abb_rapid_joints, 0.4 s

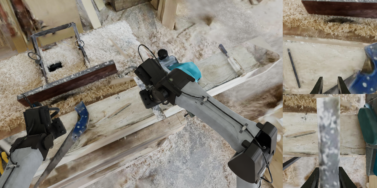R joints 40 118 112 -64 6 17, 373 -15 157, 33 14 -94, 38 -93 0, 34. L joints 6 75 42 -26 -13 -16, 305 381 83, 47 27 -84, 45 -89 -3, 27. Camera 64 43 806, 45 -3 -89, -7 -100 0
T_ROB_R: MoveAbsJ [40.4,118.2,112.0,-64.2,6.1,17.4], vmax, fine, tool0;
T_ROB_R: g_MoveTo 34.5;
T_ROB_L: MoveAbsJ [6.3,74.9,41.7,-26.1,-12.5,-16.3], vmax, fine, tool0;
T_ROB_L: g_MoveTo 26.7;

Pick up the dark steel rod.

T_ROB_R: MoveAbsJ [44.7,127.9,117.7,-59.5,9.3,22.0], vmax, fine, tool0;
T_ROB_R: g_MoveTo 0.0;
T_ROB_L: MoveAbsJ [10.1,69.1,34.9,-23.0,-20.1,-25.8], vmax, fine, tool0;
T_ROB_L: g_MoveTo 26.1;
